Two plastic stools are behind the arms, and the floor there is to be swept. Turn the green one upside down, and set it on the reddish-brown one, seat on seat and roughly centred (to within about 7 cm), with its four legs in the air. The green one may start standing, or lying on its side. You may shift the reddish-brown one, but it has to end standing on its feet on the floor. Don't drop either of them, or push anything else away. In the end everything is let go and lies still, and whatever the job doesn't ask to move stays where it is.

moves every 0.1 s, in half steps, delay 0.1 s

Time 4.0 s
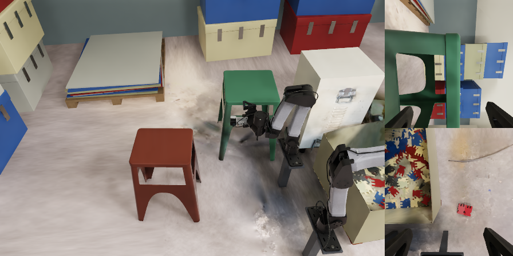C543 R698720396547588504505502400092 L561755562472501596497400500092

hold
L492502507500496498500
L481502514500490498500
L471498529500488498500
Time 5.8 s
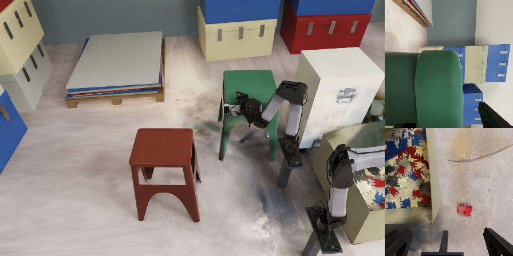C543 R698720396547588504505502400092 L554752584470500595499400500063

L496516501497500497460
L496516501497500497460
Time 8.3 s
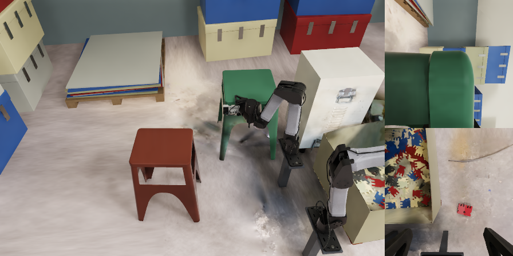C543 R698720396547588504505502400092 L552752584469501595496400500025

L502396498519500488490
L508396500514502493490
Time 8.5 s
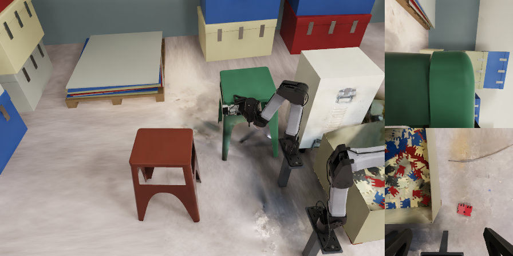C543 R698720396547588504505502400092 L551751584466503594491400500025

L512386511510506500490
L516378522506508510490
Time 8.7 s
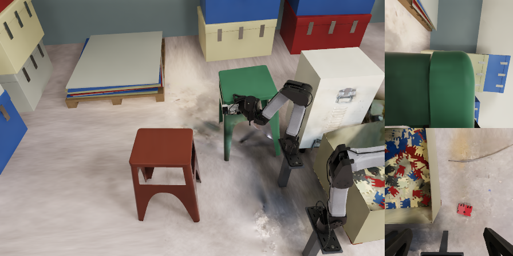C543 R698720396547588504505502400092 L550749584465507593487401502025

L521354537499512522490
L525336546495514534490
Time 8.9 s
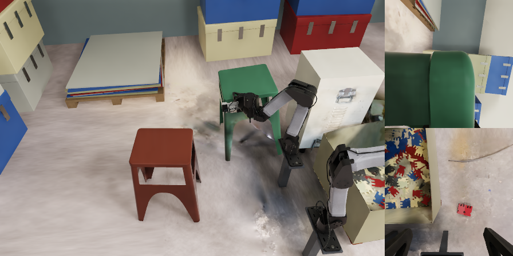C543 R698720396547588504505502400092 L550747586466510593487401505025

L531314548492514545490
L531298546492514556490
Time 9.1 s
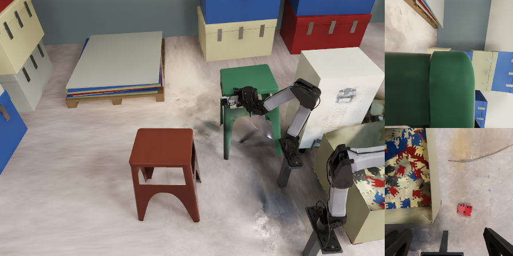C543 R698720396547588504505502400092 L551742590469516594491401513025

L536278541493512568490
L537260537496512577490
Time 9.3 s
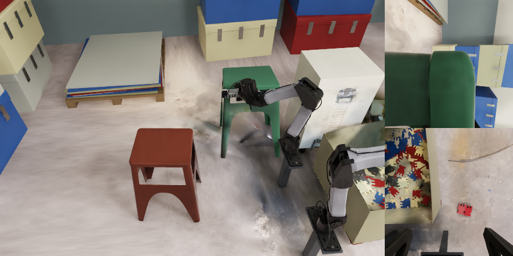C543 R698720396547588504505502400092 L553737595473524593497403524025

L540254531498510584490
L545250528501512590490
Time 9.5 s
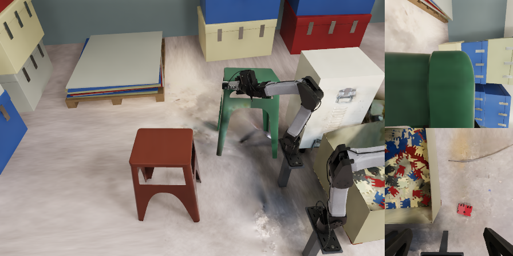C543 R698720396547588504505502400092 L554729600474533591507407536025

L547266529502516593490
L547282529501518592490
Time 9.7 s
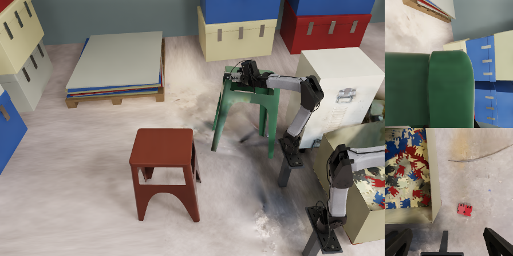C543 R698720396547588504505502400092 L557721603474538589519412544025

L540306531499518590490
L534324532498516585490
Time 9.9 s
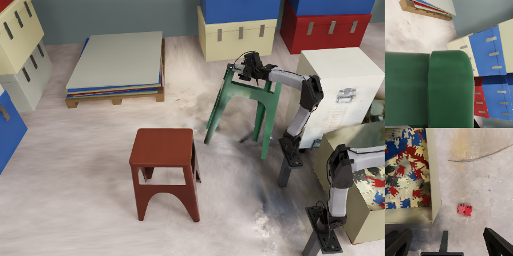C543 R698720396547588504505502400092 L560717605474542587530418549025

L529334529499514582490
L527342524499514580490
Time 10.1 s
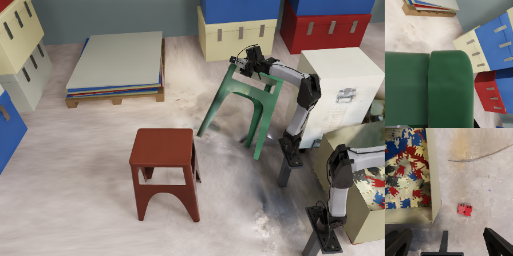C543 R698720396547588504505502400092 L563716608473552581544432559025

L526338524504514577490
L525328526508516577490
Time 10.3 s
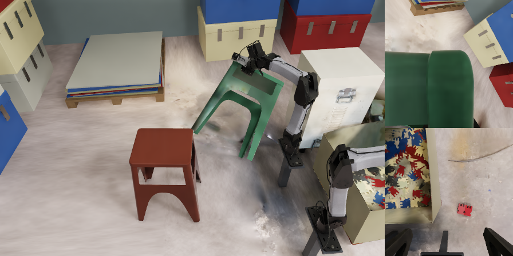C543 R698720396547588504505502400092 L565719609472562573552446566025

L523324527512520578490
L516326528512520578490
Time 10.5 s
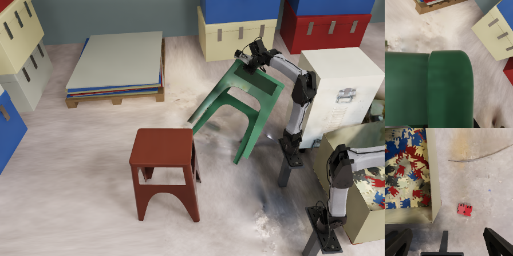C543 R698720396547588504505502400092 L568719610471566569558455568025

L511334525512520578490
L504346521508518577490
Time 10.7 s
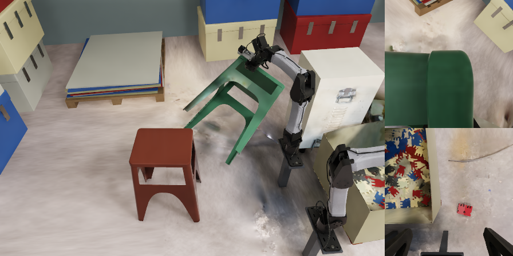C543 R698720396547588504505502400092 L571717613469569565568468566025

L497358514503516579490
L490364510502516578490
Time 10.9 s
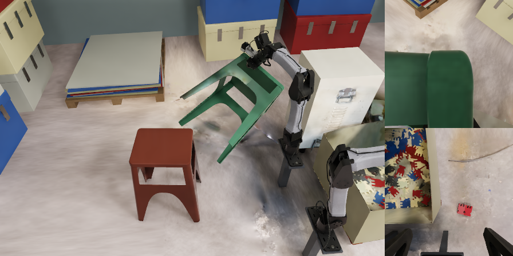C543 R698720396547588504505502400092 L573717614468571563573477564025

L483366504499514580490
L477366503499514582490
